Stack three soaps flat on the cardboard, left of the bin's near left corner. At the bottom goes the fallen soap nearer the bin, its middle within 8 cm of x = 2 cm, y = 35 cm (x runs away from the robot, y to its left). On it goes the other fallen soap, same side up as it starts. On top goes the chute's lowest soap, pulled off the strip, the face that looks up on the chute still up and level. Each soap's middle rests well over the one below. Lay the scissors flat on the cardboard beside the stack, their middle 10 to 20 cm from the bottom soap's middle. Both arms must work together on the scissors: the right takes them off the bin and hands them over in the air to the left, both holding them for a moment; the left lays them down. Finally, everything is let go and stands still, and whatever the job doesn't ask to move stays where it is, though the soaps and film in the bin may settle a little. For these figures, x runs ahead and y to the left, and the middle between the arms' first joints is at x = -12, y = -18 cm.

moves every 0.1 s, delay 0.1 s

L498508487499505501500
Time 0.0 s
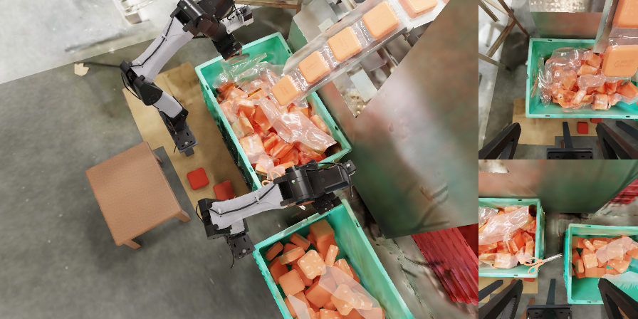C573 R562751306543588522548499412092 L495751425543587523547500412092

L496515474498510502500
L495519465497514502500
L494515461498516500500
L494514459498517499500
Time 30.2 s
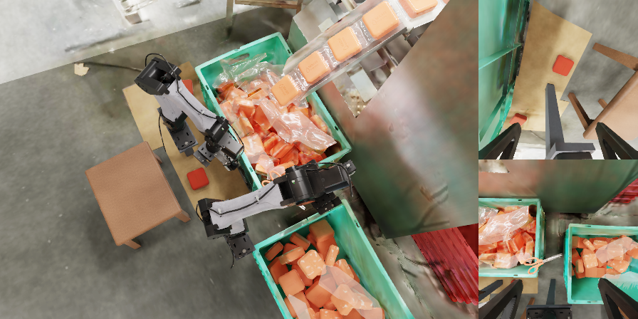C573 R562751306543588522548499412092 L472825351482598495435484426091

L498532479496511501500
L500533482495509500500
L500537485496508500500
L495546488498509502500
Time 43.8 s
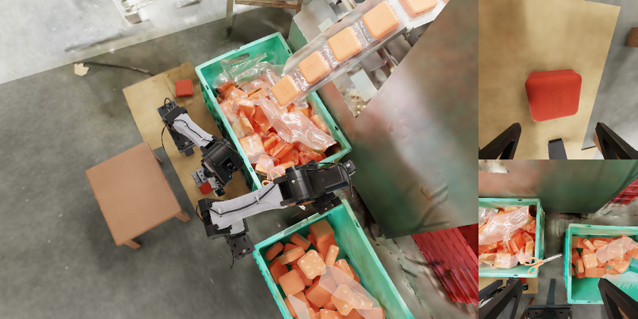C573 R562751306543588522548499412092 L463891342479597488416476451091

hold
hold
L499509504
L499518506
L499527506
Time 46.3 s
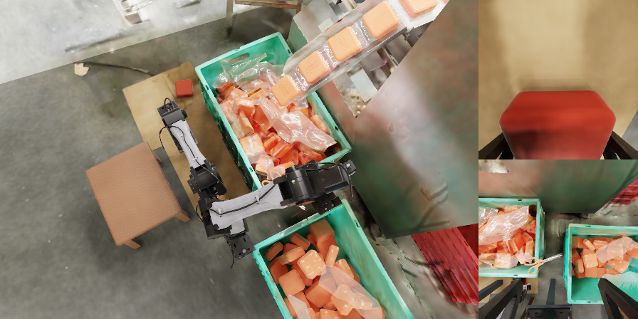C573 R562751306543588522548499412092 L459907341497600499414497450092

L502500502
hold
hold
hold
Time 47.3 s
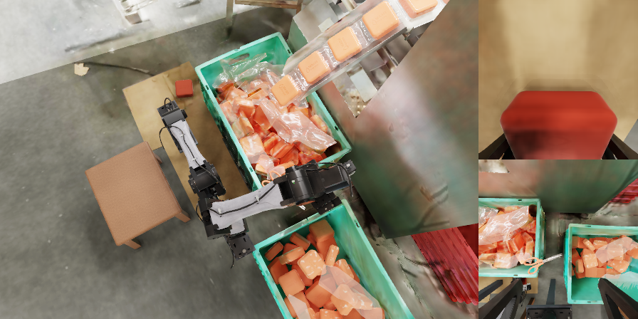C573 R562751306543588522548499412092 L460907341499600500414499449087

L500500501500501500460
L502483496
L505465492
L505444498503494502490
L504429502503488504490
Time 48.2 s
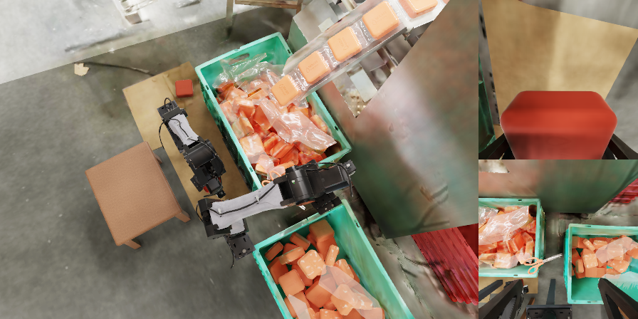C573 R562751306543588522548499412092 L466882342500600502424501435087

L493424513499480511490
L496423503495483509490
L494426501494486509490
L492429501494488509490
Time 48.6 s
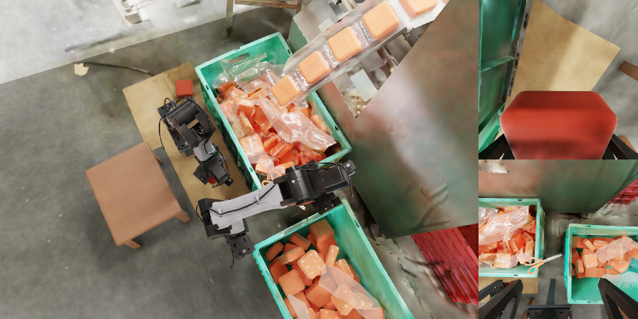C573 R562751306543588522548499412092 L471858344499600499439499421087

L492429503494488509490
L496426500493488508490
L501423504492486505490
L504422510492484504490
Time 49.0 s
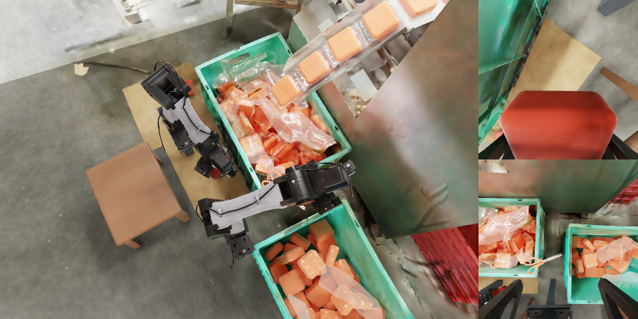C573 R562751306543588522548499412092 L474837344501600492449494414087

L502431523495481504490
L501440531497480504490
L498453535499481504490
L498462536499483503490
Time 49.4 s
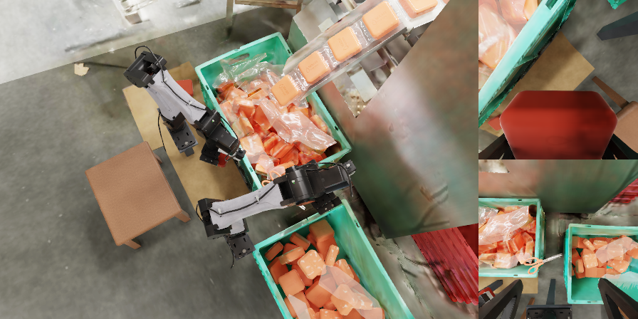C573 R562751306543588522548499412092 L479817352505599490468492406087

L500466535500485502490
L501473523499490500490
L502473523499492498490
L502474527499491497490
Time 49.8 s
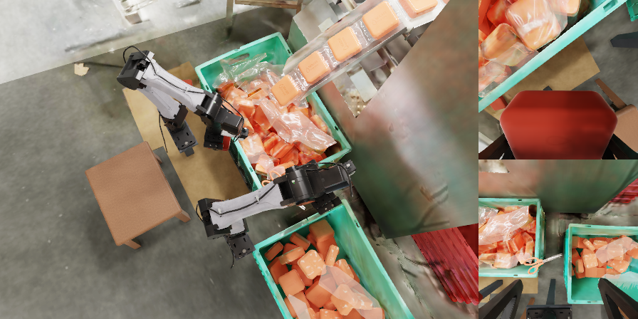C573 R562751306543588522548499412092 L479810364502600494487494401087

L504471535500487497490
L504475524499492496490
L500477524499493497490
L497479528499492497490
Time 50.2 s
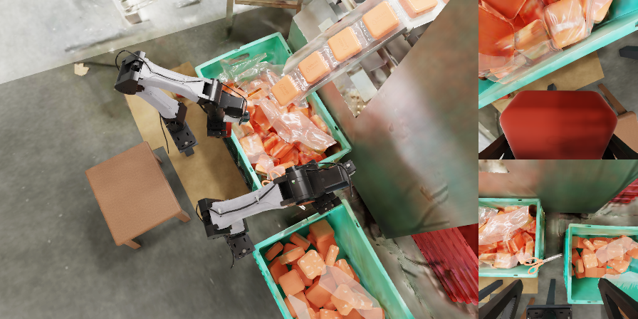C573 R562751306543588522548499412092 L480806374503600497502497400087

L497477533500489497490
L496477535500489497490
L493478536500489497490
L492481532500491498490
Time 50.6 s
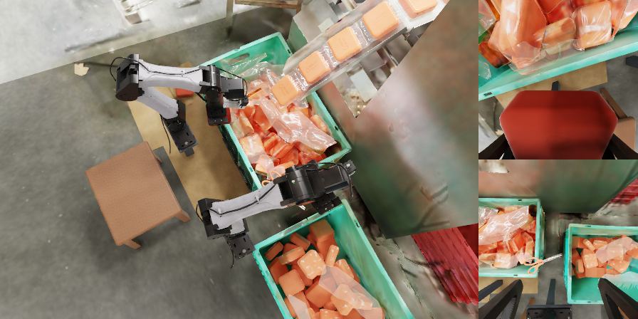C573 R562751306543588522548499412092 L479803386501600499519499402087

L489483532500492498490
L488484532500492498490
L486485536500490499490
L490487526500494499490
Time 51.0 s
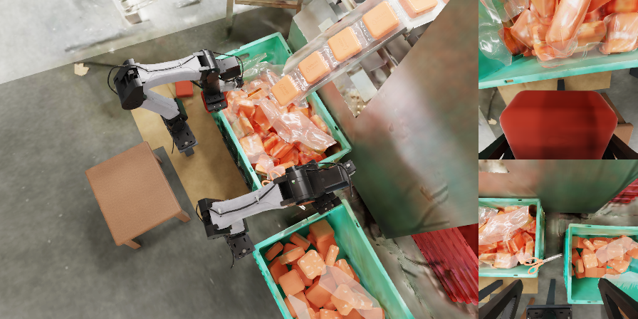C573 R562751306543588522548499412092 L474801399499600500535501406087

L489489525500495499490
L487491528500493498490
L483491535500489498490
L488491528500493498490
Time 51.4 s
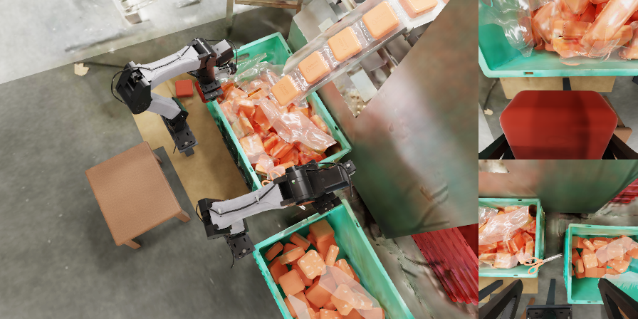C573 R562751306543588522548499412092 L469801409497600500548502412087

L489492528501494497490
L488494530502493497490
L486494534503491496490
L485496537505490496490
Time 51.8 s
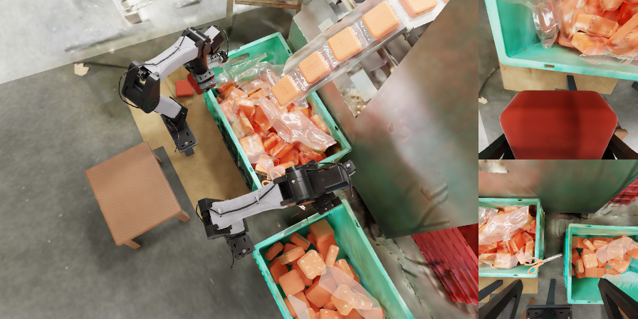C573 R562751306543588522548499412092 L461801418493600497559502419087

L485497540507490495490
L483499542508489495490
L489497536508493495490
L488498537509493495490
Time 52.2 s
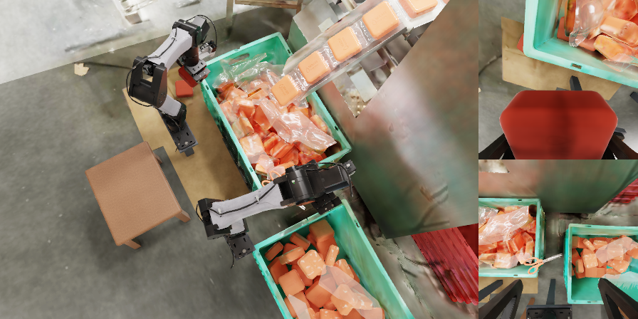C573 R562751306543588522548499412092 L453804427492600496571503430087

L486499538509492495490
L480501543510489495490
L485499538510491495490
L485500539511492495490
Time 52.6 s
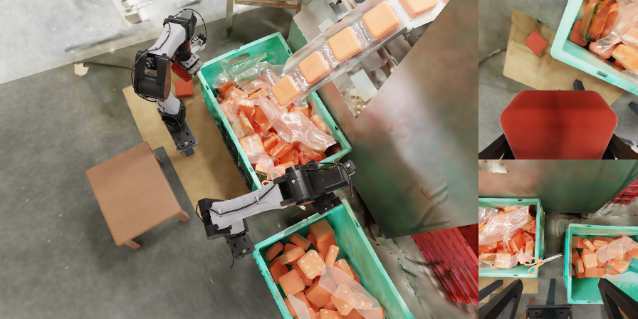C573 R562751306543588522548499412092 L445807434493600497580504440087

L482500540512491496490
L477503544512488496490
L485499537511492496490
L486500538512492497490
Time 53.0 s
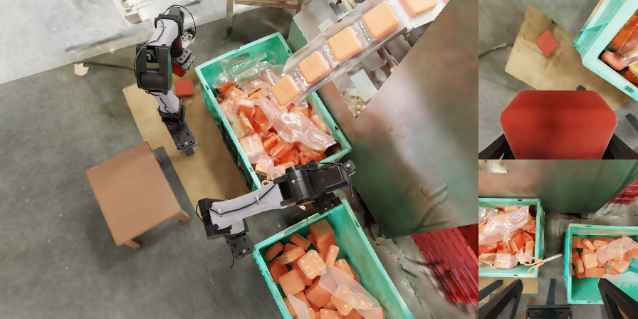C573 R562751306543588522548499412092 L437812441493600499587505452087

L484502540512491497490
L477507545512488497490
L481504541512490498490
L483507541513489498490
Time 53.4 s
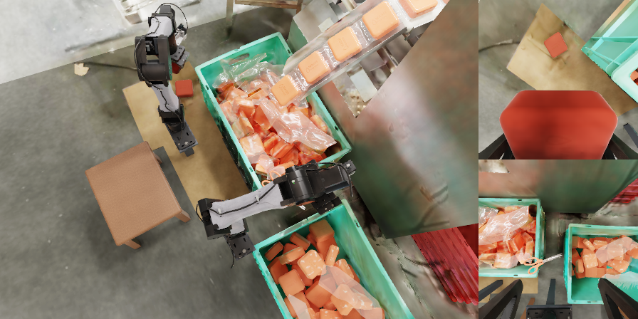C573 R562751306543588522548499412092 L430817448493600500592506461087

L484510542513488498490
L480517544512485498490
L484512540511487498490
L488514539512488499490
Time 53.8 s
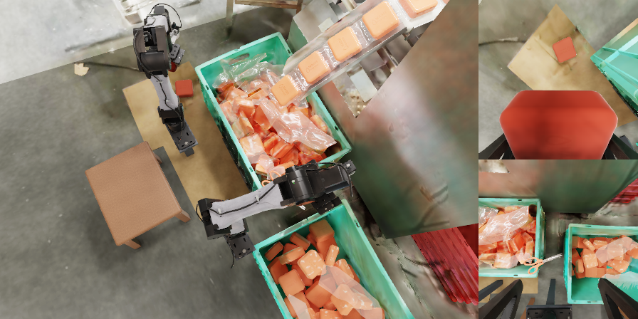C573 R562751306543588522548499412092 L424825453493600501596507473087

L491517539512488499490
L490524537510487498490
L493530534509487498490
L496531533509487498490
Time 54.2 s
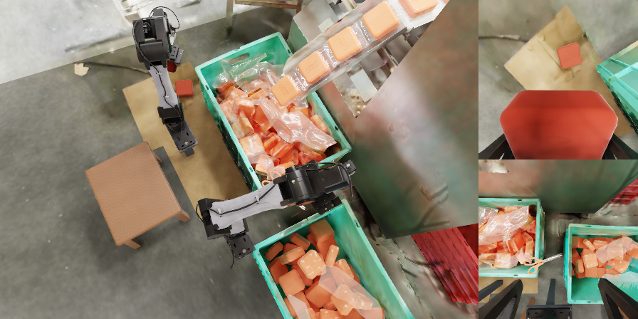C573 R562751306543588522548499412092 L422835458493600500598507483087

L499531532509488498490
L503533530508490497490
L506533528508491497490
L510533527508492497490
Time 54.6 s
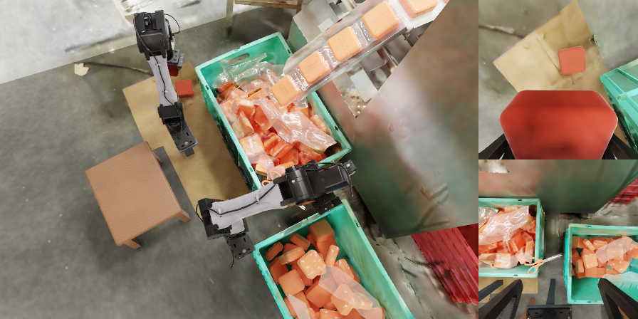C573 R562751306543588522548499412092 L421849460493600498600507494087

L508519526509494497490
L511520526508495496490
L512524526508494496490
L514530523506494495490
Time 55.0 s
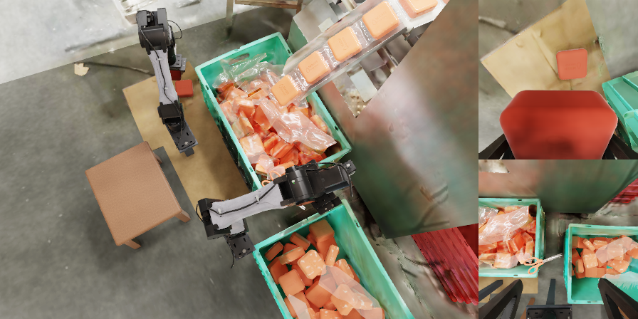C573 R562751306543588522548499412092 L422860460493600497600507500087

L516535519505494494490
L517535519505494494490
L517536521506494494490
L516527522506495494490
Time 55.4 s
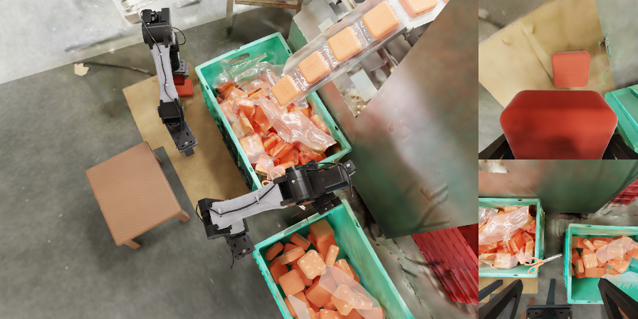C573 R562751306543588522548499412092 L424873460494600494600506505087

L514528521507496494490
L512528521507497494490
L511530520507497494490
L512527517506498494490
